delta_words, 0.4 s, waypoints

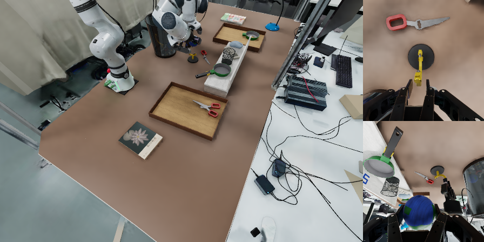R 73 570 1014, 39 64 66, -87 2 50, 64. L 44 754 1240, 0 100 -1, 16 0 -99, 31. Camera 866, -1 82 57, 100 1 0

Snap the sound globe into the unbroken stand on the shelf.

R close 40 L right 1 down 16 tipaway 0 open 1
